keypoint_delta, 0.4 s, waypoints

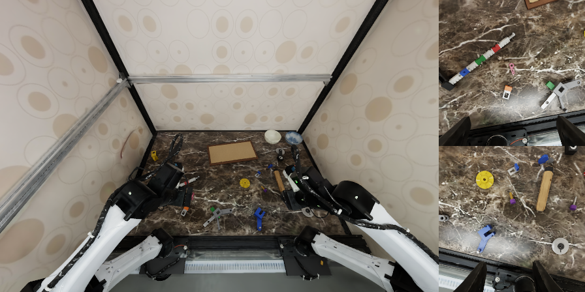R 282 576 211, -10 91 40, 97 0 25, 49. L -165 570 220, 9 90 42, 99 -2 -16, 95. Camera 799, 0 77 63, 100 0 0

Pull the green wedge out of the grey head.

R472527507476494472444496508 L509519544501499502501501501
